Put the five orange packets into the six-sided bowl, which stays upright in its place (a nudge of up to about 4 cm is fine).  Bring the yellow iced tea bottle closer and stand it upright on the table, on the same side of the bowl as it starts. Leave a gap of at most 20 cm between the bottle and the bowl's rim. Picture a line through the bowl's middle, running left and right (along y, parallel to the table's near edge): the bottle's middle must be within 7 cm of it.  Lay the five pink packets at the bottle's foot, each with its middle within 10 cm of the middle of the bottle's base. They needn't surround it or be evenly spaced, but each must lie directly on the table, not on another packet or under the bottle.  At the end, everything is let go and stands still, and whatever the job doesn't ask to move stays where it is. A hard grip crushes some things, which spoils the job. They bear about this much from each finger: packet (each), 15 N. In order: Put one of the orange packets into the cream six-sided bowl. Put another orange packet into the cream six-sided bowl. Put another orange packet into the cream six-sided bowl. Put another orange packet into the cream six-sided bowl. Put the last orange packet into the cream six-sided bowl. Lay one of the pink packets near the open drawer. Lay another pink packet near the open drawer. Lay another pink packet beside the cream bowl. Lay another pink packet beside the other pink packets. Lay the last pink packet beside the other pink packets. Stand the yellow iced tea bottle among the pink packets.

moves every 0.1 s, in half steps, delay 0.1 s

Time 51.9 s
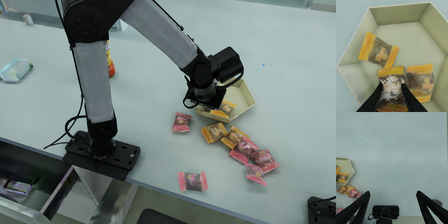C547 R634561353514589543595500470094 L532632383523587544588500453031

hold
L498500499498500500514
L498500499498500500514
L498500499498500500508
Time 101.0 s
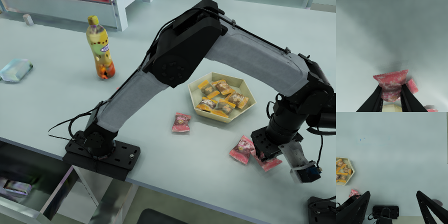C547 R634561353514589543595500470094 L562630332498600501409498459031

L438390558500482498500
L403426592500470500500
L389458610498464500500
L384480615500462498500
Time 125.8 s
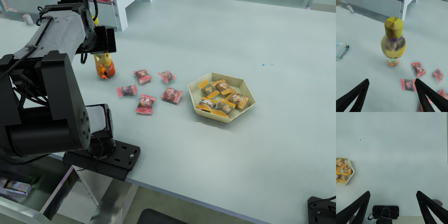C547 R634561353514589543595500470094 L443594405486569571598501518094

L504482509508504500500
L503488505
L502492501
L500494500
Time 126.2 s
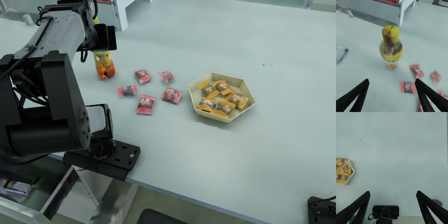C547 R634561353514589543595500470094 L444593407488566574599500515094

L500494500
hold
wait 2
L496506515
L494512532
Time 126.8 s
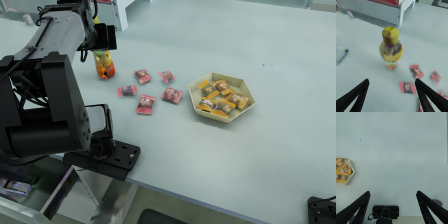C547 R634561353514589543595500470094 L444592407488566575599500515094

L489526563
L485538584
L485534592
L486522594508498500500
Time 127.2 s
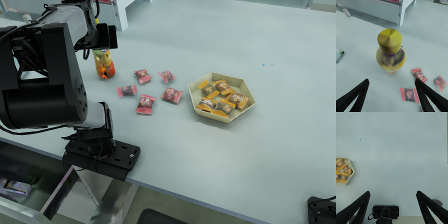C547 R634561353514589543595500470094 L443598416489568572599500515094

L487496581513498501500
L487478573515498503500
L490476550513498501500
L494482532508498500500
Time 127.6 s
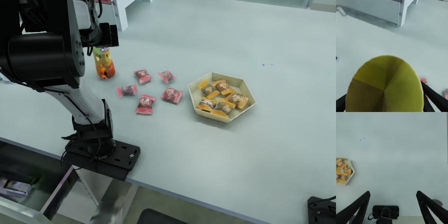C547 R634561353514589543595500470094 L441601427489568573599500515094

L497492515
L498498509
L498500507
L497502505
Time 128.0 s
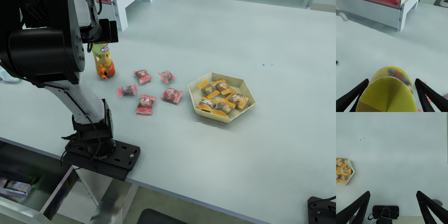C547 R634561353514589543595500470094 L441599429488566575599500515094

L499502504
L499500504
hold
hold
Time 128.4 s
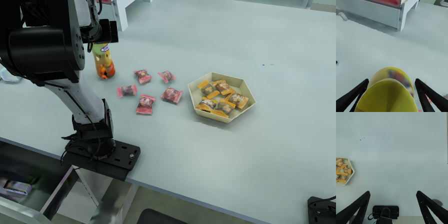C547 R634561353514589543595500470094 L441600429488566574599500515094

hold
hold
hold
L500502500500500500493
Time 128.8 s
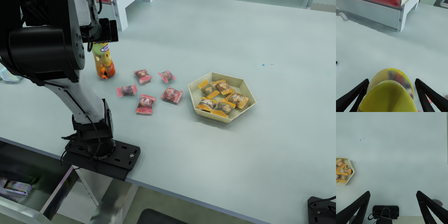C547 R634561353514589543595500470094 L441599430488566575599500516094

L500502500500500500493
L500502500500500500486
L500502500500500500486
L500502498500500500486
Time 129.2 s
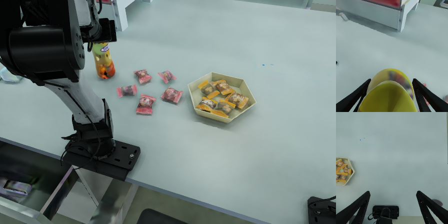C547 R634561353514589543595500470094 L441599430488565575599500516080

L500502498500500500486
L501502498500500500486
L501504498498500500486
L501504498498500500493
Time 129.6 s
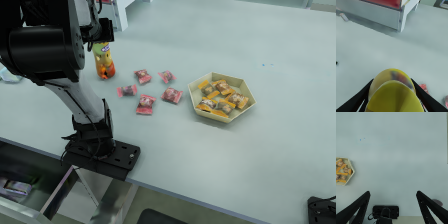C547 R634561353514589543595500470094 L441599430488565575599500516068

L499504496500500500493
L499492496500500500493
L500480498
L503452497
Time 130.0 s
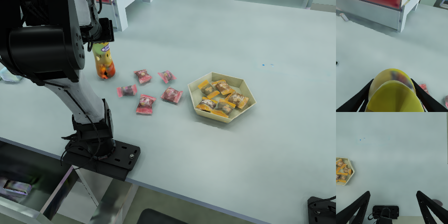C547 R634561353514589543595500470094 L441599430488565575599500516068

L507426494498502500490
L526402488500510502490
L544390479504518501490
L580406456502530501490
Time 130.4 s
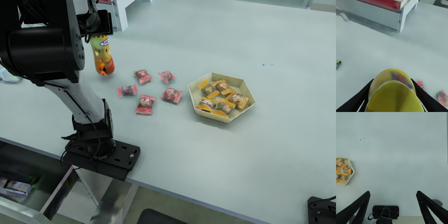C547 R634561353514589543595500470094 L442592429489568573599500515068

L605426439498540500490
L622456427496548501490
L626474424498552500490
L624482424502552500490
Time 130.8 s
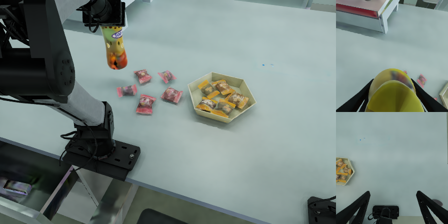C547 R634561353514589543595500470094 L459582421504569573600500494068

L622488427506550499490
L608496435506544501490
L591496445506536501490
L555492466508522498490
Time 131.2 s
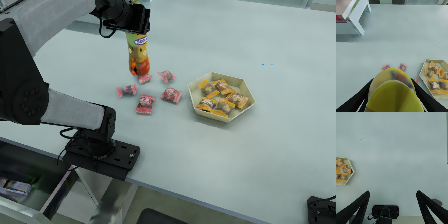C547 R634561353514589543595500470094 L478581411524568569595499468068

L527490483508510498490
L505488497508500498490
L500486502508498498490
L499486502508498498490
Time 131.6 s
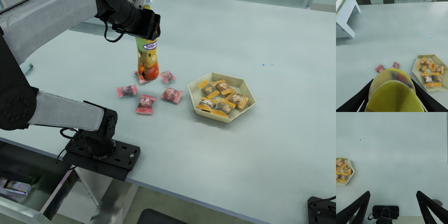C547 R634561353514589543595500470094 L485582406531568566591499458068

L499486502508498498490
L499486502508498498490
L499486502508498498490
L500486502508500498490
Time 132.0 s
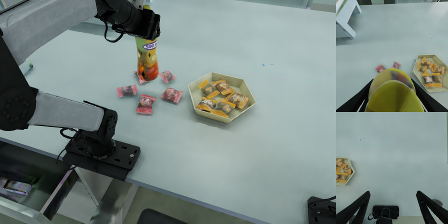C547 R634561353514589543595500470094 L485581406531568567591499459068

L501490504506500499490
L501492506
L501496506
L501498504
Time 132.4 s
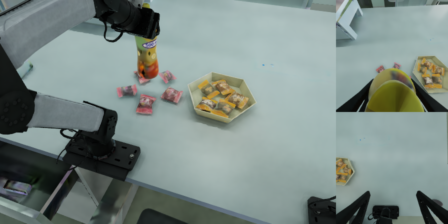C547 R634561353514589543595500470094 L485580406531566569591500459068

hold
hold
hold
L500512500
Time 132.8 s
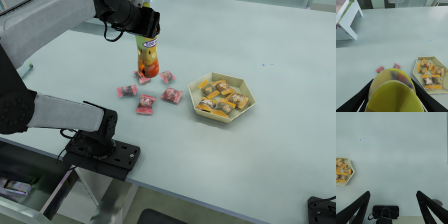C547 R634561353514589543595500470094 L485580406531565569591500459068

L502522500
L502542500
L500552500
L500556500
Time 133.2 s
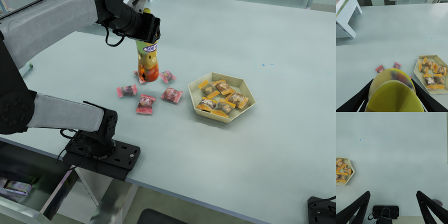C547 R634561353514589543595500470094 L485585406531567568591500459068

L500552502
L503542505507500496490
L504532507507500496490
L504520509507500496490
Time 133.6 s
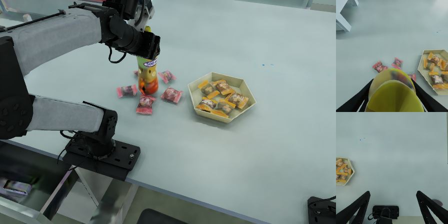C547 R634561353514589543595500470094 L485596405530568566591500459068

L504510509507500496490
L504502507507500496490
L502504501
L500502500
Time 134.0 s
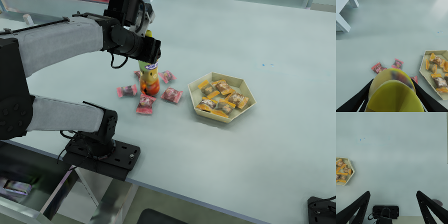C547 R634561353514589543595500470094 L485599406531566569591500459068

L500504498
L499504496
L499504496
L499504496
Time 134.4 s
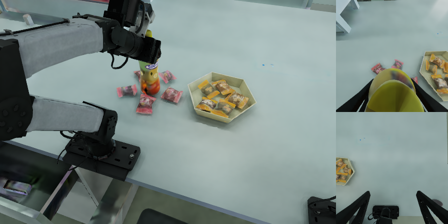C547 R634561353514589543595500470094 L485599406531565569591500459068

L499504496
L500502498
L499504496
L499504496
L500502498
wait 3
L500502498498500500527
L500502498498500500527
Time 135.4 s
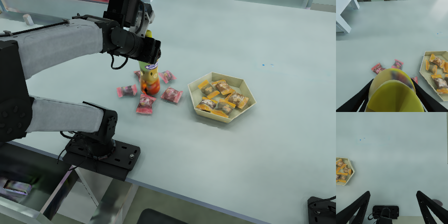C547 R634561353514589543595500470094 L485599406531565570591500459072

L500502498498500500519
hold
hold
hold
L495492489
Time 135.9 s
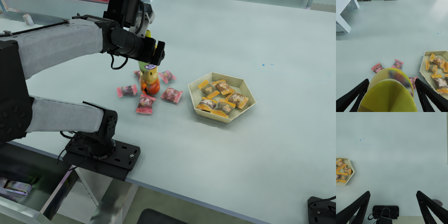C547 R634561353514589543595500470094 L485599406531565569591500459094

L490480478
L481456457
L473436441
L468432428
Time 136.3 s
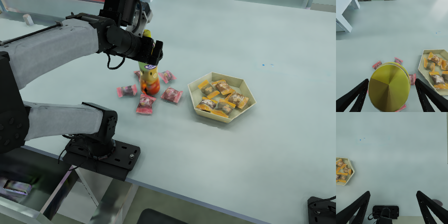C547 R634561353514589543595500470094 L483595402531564570591500459094

L464442420495500503500
L468466429489500505500
L471482441487500507500
L480504462487500507500
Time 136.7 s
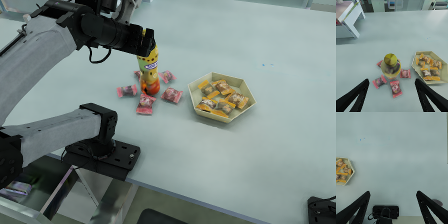C547 R634561353514589543595500470094 L479582392533560573591500459094

L488508476491500504500
L493508489495500503500
L497502495
hold
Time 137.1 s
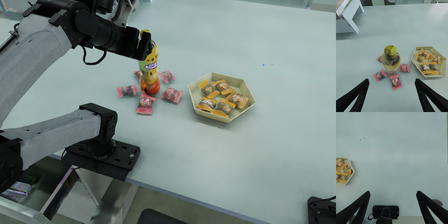C547 R634561353514589543595500470094 L477583389532565569591500459094

L500496500
L498494500
L498494500
L500494500
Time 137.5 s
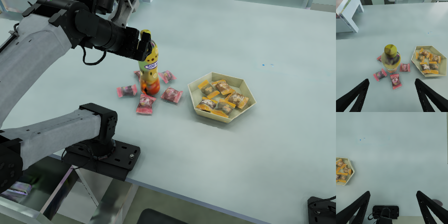C547 R634561353514589543595500470094 L477583388531565569591500459094

hold
hold
hold
hold
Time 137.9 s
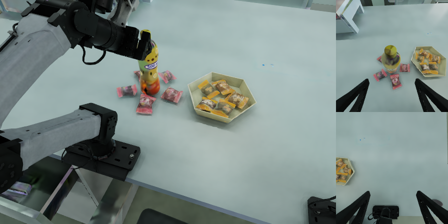C547 R634561353514589543595500470094 L477583388532565569591500459094

hold
hold
hold
hold
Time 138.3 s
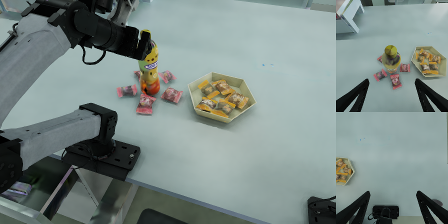C547 R634561353514589543595500470094 L477583388531565570591500459094

hold
hold
hold
hold
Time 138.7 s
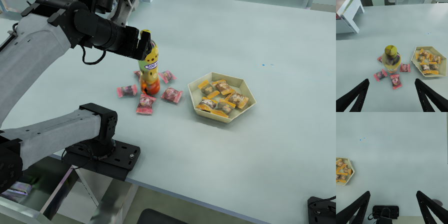C547 R634561353514589543595500470094 L477583388531565570591500459094

hold
hold
hold
hold
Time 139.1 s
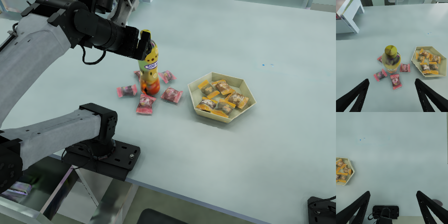C547 R634561353514589543595500470094 L477583388531565570591500459094

done
